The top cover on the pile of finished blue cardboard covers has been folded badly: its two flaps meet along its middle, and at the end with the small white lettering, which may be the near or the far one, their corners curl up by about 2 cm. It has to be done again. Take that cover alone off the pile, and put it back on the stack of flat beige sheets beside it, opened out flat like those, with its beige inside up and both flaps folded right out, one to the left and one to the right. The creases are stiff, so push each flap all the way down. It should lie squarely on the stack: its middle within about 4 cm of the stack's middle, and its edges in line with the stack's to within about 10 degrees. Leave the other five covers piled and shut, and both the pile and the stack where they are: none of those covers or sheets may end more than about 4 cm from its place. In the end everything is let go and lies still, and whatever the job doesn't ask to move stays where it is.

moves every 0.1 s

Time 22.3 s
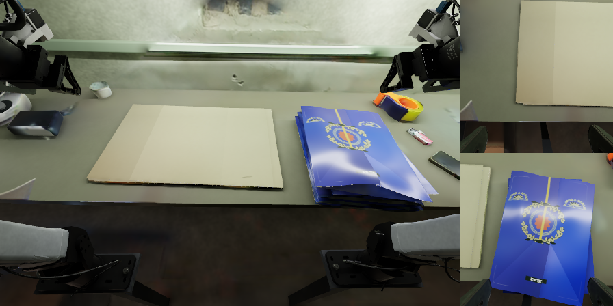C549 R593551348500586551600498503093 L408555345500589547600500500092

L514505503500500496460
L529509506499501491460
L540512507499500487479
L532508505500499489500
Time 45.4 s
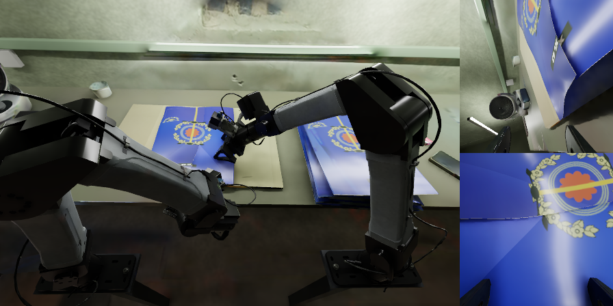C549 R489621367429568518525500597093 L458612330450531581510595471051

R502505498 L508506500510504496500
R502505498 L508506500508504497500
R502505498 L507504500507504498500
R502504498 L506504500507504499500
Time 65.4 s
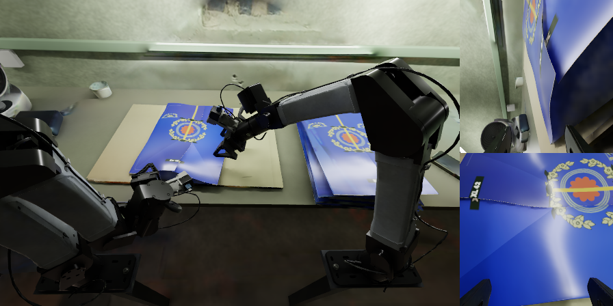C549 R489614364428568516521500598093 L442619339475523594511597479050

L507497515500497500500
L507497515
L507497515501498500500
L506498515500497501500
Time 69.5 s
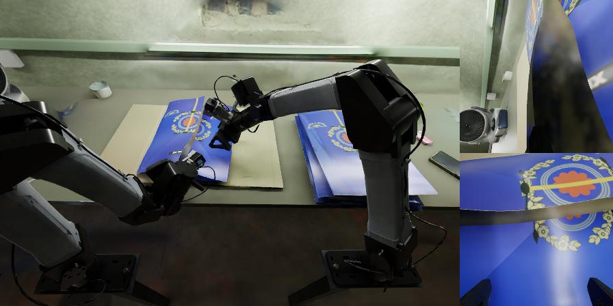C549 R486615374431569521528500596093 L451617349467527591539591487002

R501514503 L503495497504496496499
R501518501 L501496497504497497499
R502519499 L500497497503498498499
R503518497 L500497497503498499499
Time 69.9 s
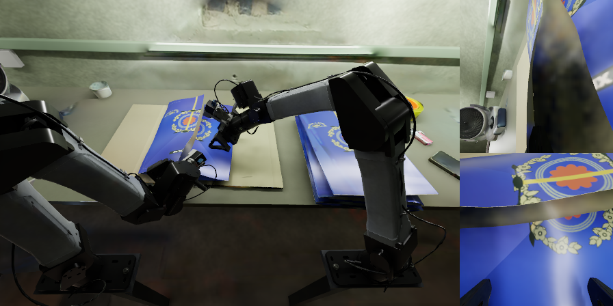C549 R485617376430568522529499596093 L451617349467527590541590489002

R504519495 L500497497503498499499
R505518493 L500497498
R505518493498500498500 L500498499
R505518493
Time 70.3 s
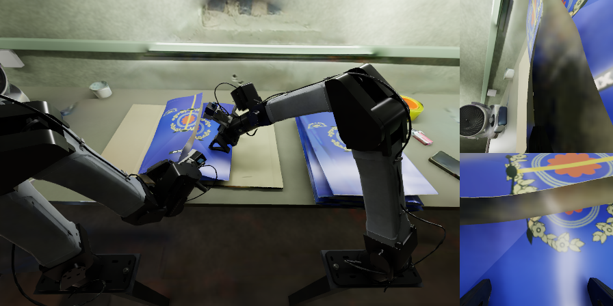C549 R485619376430568522529498596093 L451616348465525590542590491002

R505520493
R505521493498500498500
R505519492497500498500
R506519492497500497500
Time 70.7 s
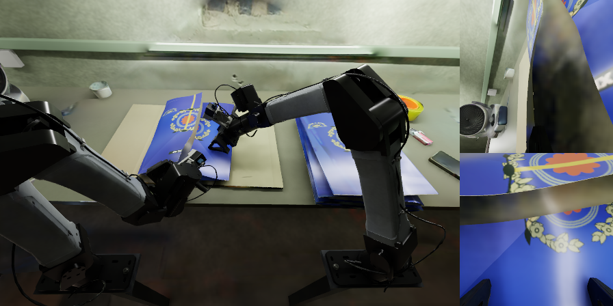C549 R484620377430567523529498596093 L451616348465525590542590491002

R506519491497500497500
R506519491497500497500
R506519491497500497500
R506519491497500497500
R506518491497500497500
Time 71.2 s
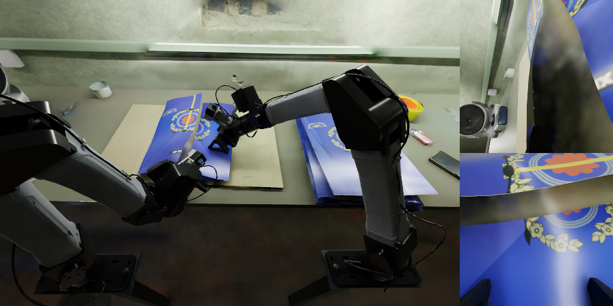C549 R484620377429566523530498596093 L451616348465525590542590491002

R506517491497499496500
R505516491497499496500
R505516491497499496500
R505515492498499496500
R505515493497499496500
R505515493498499496500
R505514493498499496500
R505514493498499496500
R505514494498499496500
R505513494498499496500
R505513494498499496500
R505513494498499496500
R505513494498499496500
R505513494498499496500
R505513494498499496500
R505513494498499497500
R505513494498499497500
R505513494498499497500
R504513494498499497500
R504512494498499497500
R504512494498499497500
R504512495498499497500
R504512495498499497500
R504512495498499497500
R504512494498499497500
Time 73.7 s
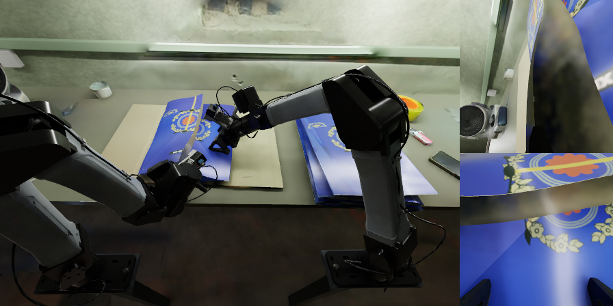C549 R485621377429566523530499595093 L451616348466525590541591491002

R504513495498499497500 L499497501500501496514
R503513496498499497500 L497496502500502493506
R503512496499499497500 L494492502501500488509
R503512496499499497500 L489496501499499486505
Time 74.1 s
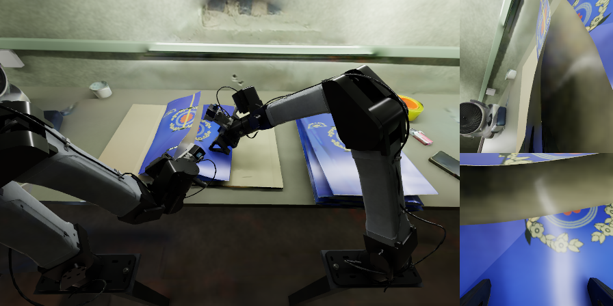C549 R485621377429566523530499595093 L452611349466523591548588496009

R503512496499500497500 L484496501498497482516
R504512496499500497500 L482494502498494477511
R504512497499500497500 L478492502498492475517
R504512497499500496500 L476491503499490473512
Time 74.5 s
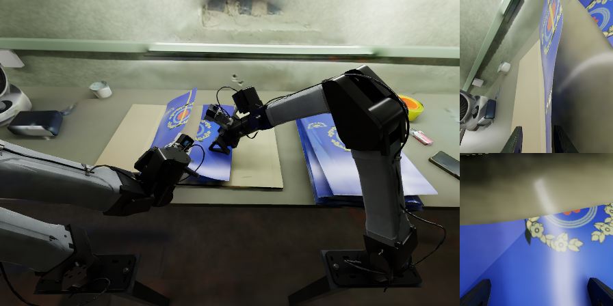C549 R485621376429566523530499595093 L447606349467531589564576497033

R504512497499500497500 L471491503500487474517
R504512498499500497500 L468491503500485474512
R504512497499500497500 L473495503501487480506
R504512497499500496500 L472496503502486483510
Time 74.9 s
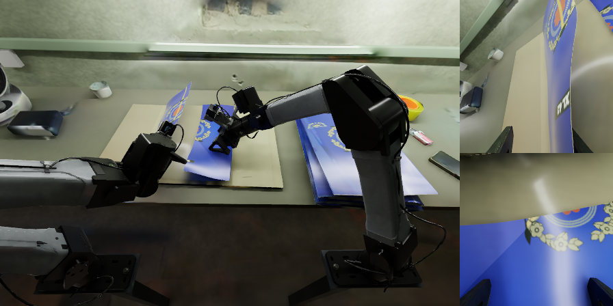C549 R485621377429566523530499595093 L442602349469540586578563499049

R504512497499500496500 L470496503502485487509
R504512497499500497500 L468496502502484487505
R504512497499500497500 L471498502502485489500
R504512497499500496500 L471498502503484492506
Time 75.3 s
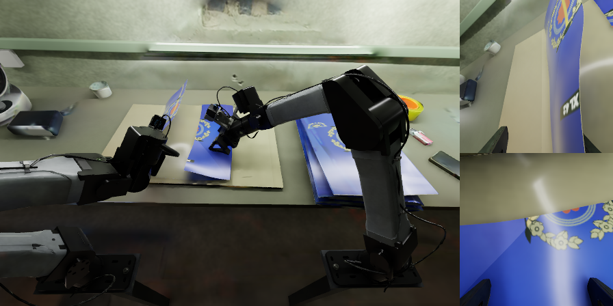C549 R485621377429566523530499595093 L439600349470544584583555500057

R504512497499500496500 L470498502504484495506
R504512496499500497500 L469497502504483496500
R504512496499499497500 L467497501504483496500
R504512496498499497500 L466496501504482497500
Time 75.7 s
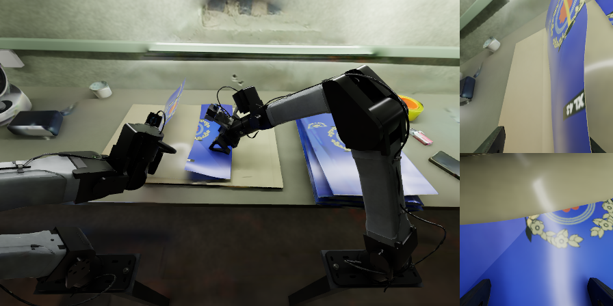C549 R485621377429566523530499595093 L438600349470546584585552502061

R503512496498499496500 L464496500504482498500
R503512496498499497500 L465496500504482500500
R503512496499499497500 L466496500505482501500
R503512496499499497500 L467497500505482502500
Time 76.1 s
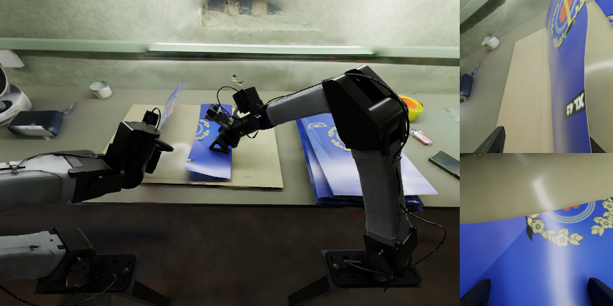C549 R485621377429566523530499595093 L437599349471547583587550502061

R503512496499499497500 L467497500505482502500
R503512496499499497500 L467497500504482502500
R503512496498499497500 L467497500504482502500
R503512496499499497500 L468497500504483503500
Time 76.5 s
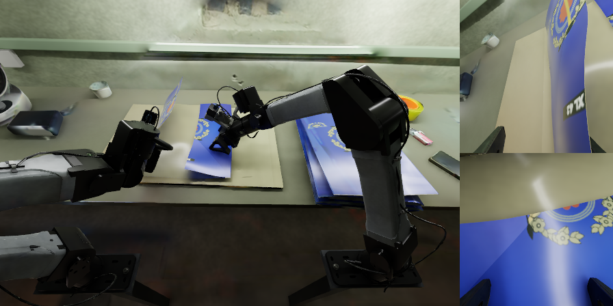C549 R485621377429566523530499595093 L436599350471548583587549503061

R503512495499499497500 L469497500505483503500
R503513495498499496500 L470497499505484504500
R503512495498499496500 L470497499504484504500
R503512495499499497500 L471497499504485505500
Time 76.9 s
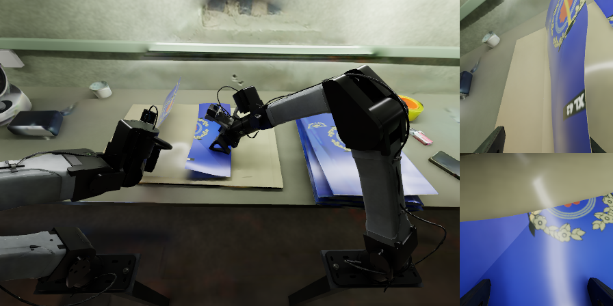C549 R485621377429566523530499595093 L436599350470548583588548504061

R502512496499499497500 L471497499504485505500
R503512495499499497500 L471497499504485505500
R503512496499499497500 L471497499504485505500
R503512496499499497500 L471497499504485505500
R503512495499499497500 L472497499504485505500
R502512495499499497500 L472497498504485506500
R503512495499499497500 L472497498504485506500
R503512495499499497500 L472497499504485506500
R503512496499499497500 L472497499504485506500
R503512496499499497500 L472497498504485506500
R502512496499499497500 L472497498504485506500
R500500500500500500500 L500500500500500500500
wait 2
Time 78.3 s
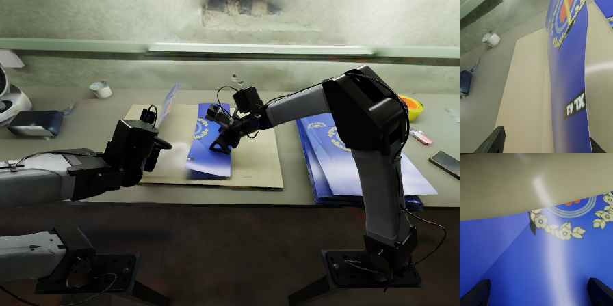C549 R485621377429566523530499595092 L436599350470548583588547504062

hold
R500506499 L500497500
R500512499 L502494500501498499500
R501512499 L510492500499501495500
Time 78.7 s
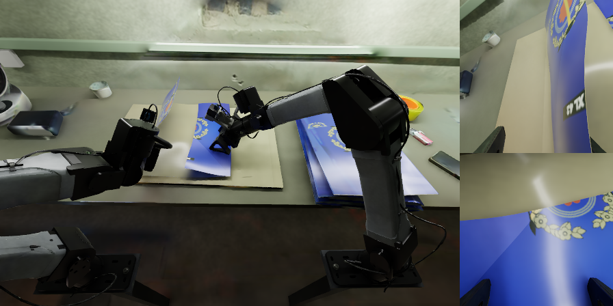C549 R485621377428566523530499595092 L436599350470548582588548504062

R501512499 L517491500497505491500
R501512499 L517494500496508485500
R501513499 L516496499495511479500
R501513499 L512497499496511476500
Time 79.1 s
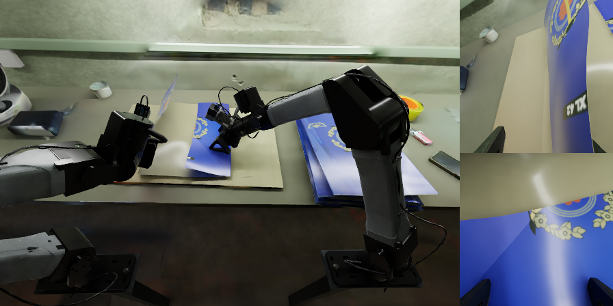C549 R485621377427565522530500596092 L434596349473552581592540504062

R501513499 L511498499496511476500
R501514499500501497500 L511500499497511477500
R501514499500501496500 L511502499497511478500
R501514498500501496500 L511504498497511479495
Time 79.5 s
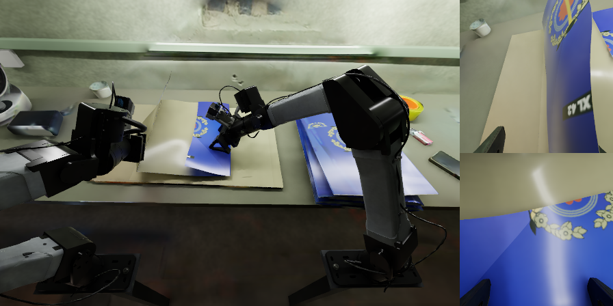C549 R485620377426564522530501595092 L431593350483555582597524504061

R501515498500501496500 L510506497497511480495
R501515499501501496500 L510508496497511480500
R502515498500500495500 L509509495497511481500
R502516497500500495500 L510509495497511482500
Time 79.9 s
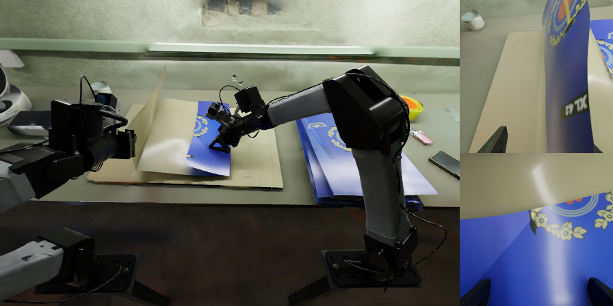C549 R485620377426564522530501595092 L427592350492557582600509504057

R501515499501500495500 L511510495497511482500
R502515498501501495500 L511510495497511483500
R501515498501501495500 L511510495497511483500
R502516498501501495500 L511510495497511483500
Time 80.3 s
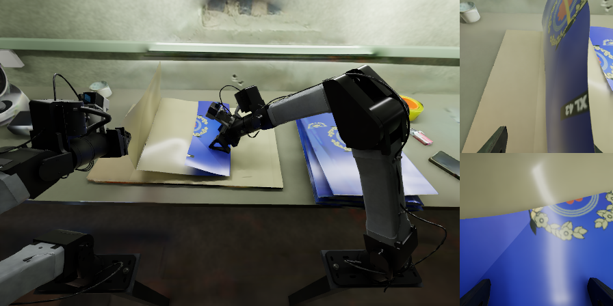C549 R485620377426563522530501595092 L424591350499557582600497503057

R502516498501501495500 L510511494497511483500
R502516498501501495500 L511511494497511483500
R502516498500500495500 L511511494498511483500
R502517498500500495500 L511511494498511483495
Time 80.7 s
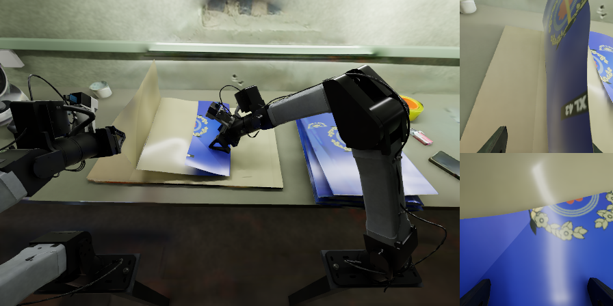C549 R485620377426563522530501595092 L420592350505557582599485504056

R502516498501501495500 L511511494498512483495
R502516498501501495500 L511511494499512483500
R502516498501501495500 L511511495499512483500
R502517498500501495500 L512512495499512482500
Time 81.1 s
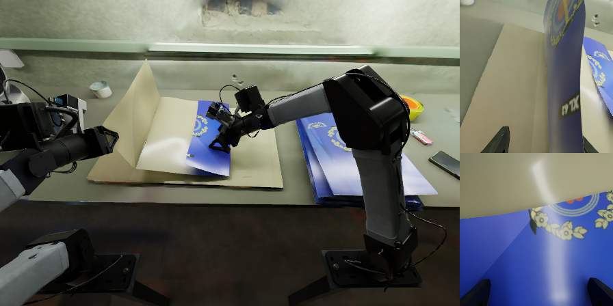C549 R485620377426563522530501595092 L416592350512555582596474504053

R503517498500501494500 L512512495499512482500
R502517498501501495500 L511513494499512481500
R502517498501501495500 L511513494499512481500
R503517498501501494500 L510513494500513481500
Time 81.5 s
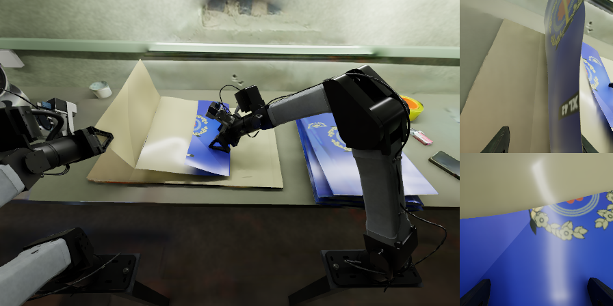C549 R485619377426563522530501595092 L413593350519553582592461503053

R503518498500501494500 L510513494500513480500
R503517498501501494500 L510513494501512479500
R503517498501500494500 L510513493502512479500
R503518498501500494500 L508514492502511478500
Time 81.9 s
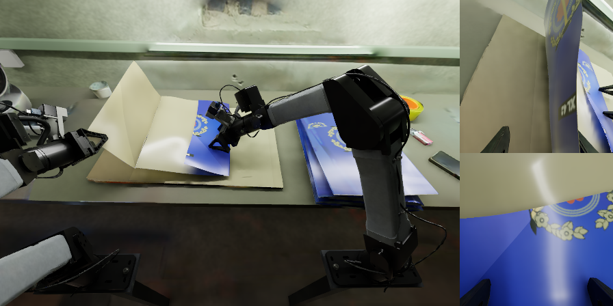C549 R485619377425563522530501595092 L409595350527549583586450502053

R503517498501500494500 L507515492501511477500
R503517498501500494500 L506516492501510477500
R503518498501500494500 L505516492502509476500
R503517498501500494500 L503518491501507477500
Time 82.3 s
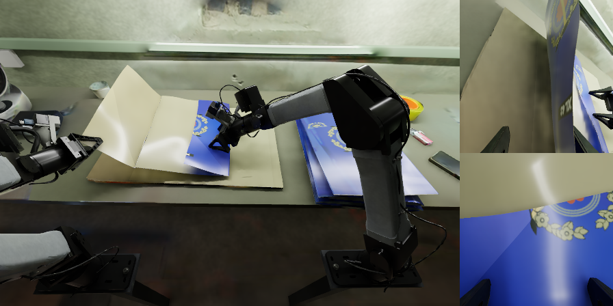C549 R485619377425563522530501595092 L404600350536543583575434501053

R503518498501500494500 L503518491500506478500
R503518498501500494500 L506514491501506483500
R503518498501501494500 L506512491500505486500
R504517499501501494500 L506512491500504487500
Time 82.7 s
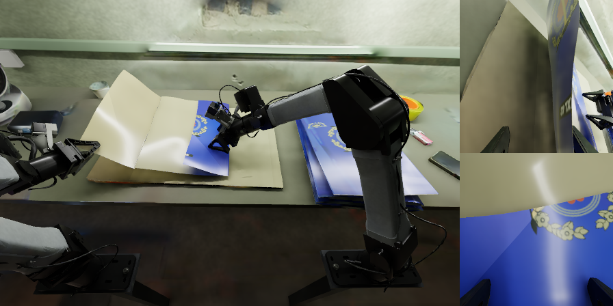C549 R484619377425563522530501596092 L401604350541539582567426501053

R504517499501501494500 L506512492500503489500
R505517500501501495500 L506510492500503490500
R505517500500501495500 L506510492499502491500
R505517500500501495500 L504511492499501492500
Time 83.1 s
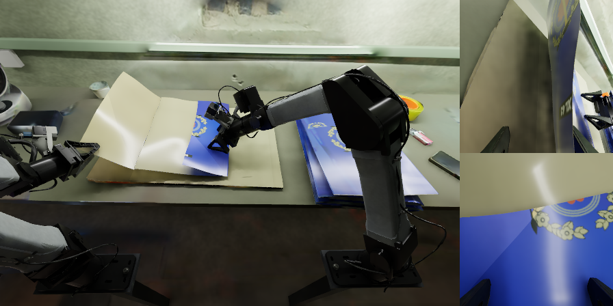C549 R484620377426563523530501595092 L400605350542538582565424502053

R505516500500501495500 L503512492498501492500
R505516500500501495500 L502513492497500492500
R505516500501501495500 L502512492498500493500
R506515500501501495500 L503510492498500494500
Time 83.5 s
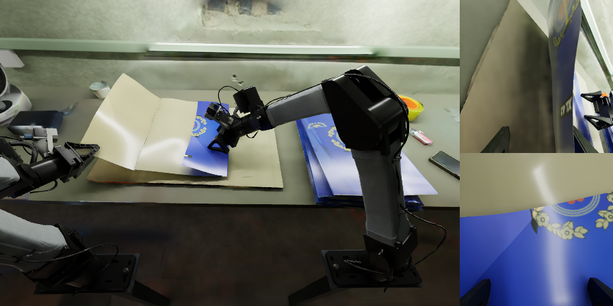C549 R484620377426563522530501596092 L399607350543537582564423502053

R506515500500501495500 L503509492498500494500
R506515500500501495500 L504508492498500494500
R506515501501501495500 L504508492498500494500
R506515500501501495500 L504508492498500494500
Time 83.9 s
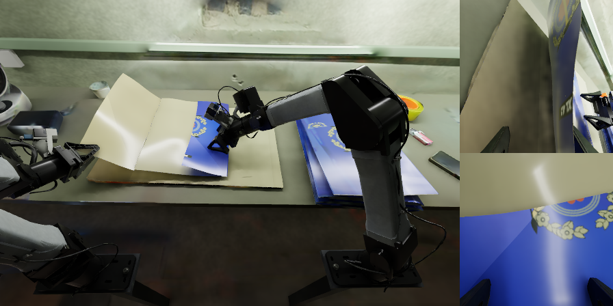C549 R484620377426563522529501596092 L399607350543537582563422502053

R506515501500501495500 L504508492498500495500
R507515501500501495500 L504507494498500496500
R507515502501501495500 L505505496498501497500
R506515501501501495500 L505504497499501497500
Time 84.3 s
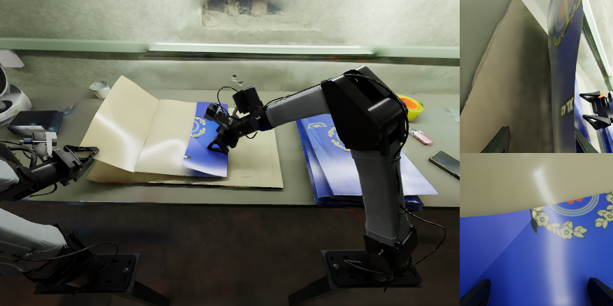C549 R484620376426563522529501596092 L399608349543537582561421503053

R506514501501501495500 L504503498
R507514502501501495500 L503501499
R507513502501501495500 L502498500
R507513502501501495500 L502497501
